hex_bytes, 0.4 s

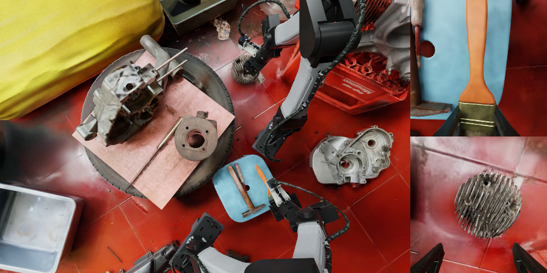R 207 836 416, -18 98 11, 67 4 74, 82. L 269 804 -138, -11 96 24, 87 -2 49, 35. Camera 971, 0 99 12, 100 0 0

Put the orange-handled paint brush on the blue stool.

8077FE8057FE7F98031C48078017F77FC8007F3FFF
